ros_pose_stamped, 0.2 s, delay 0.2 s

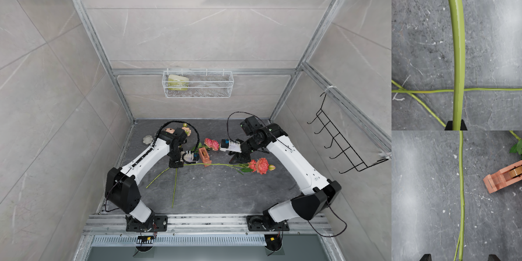R 235 -114 257, 3 50 -87, 100 -7 0, 46. L 248 145 159, 0 -15 -99, -100 2 0, 4. Camera -126 62 889, 65 0 -76, 0 -100 0
right_pose: {position: {x: 0.2352, y: -0.1137, z: 0.2573}, orientation: {x: -0.707, y: -0.659, z: -0.186, w: 0.177}}
right_gripper: {position: 0.0458}
left_pose: {position: {x: 0.2476, y: 0.1446, z: 0.1585}, orientation: {x: 0.699, y: -0.711, z: 0.054, w: 0.054}}
left_gripper: {position: 0.0043}

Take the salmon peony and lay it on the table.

right_pose: {position: {x: 0.2352, y: -0.1137, z: 0.2572}, orientation: {x: -0.707, y: -0.659, z: -0.186, w: 0.177}}
right_gripper: {position: 0.0450}
left_pose: {position: {x: 0.2498, y: 0.1380, z: 0.1636}, orientation: {x: 0.693, y: -0.714, z: 0.067, w: 0.074}}
left_gripper: {position: 0.0000}
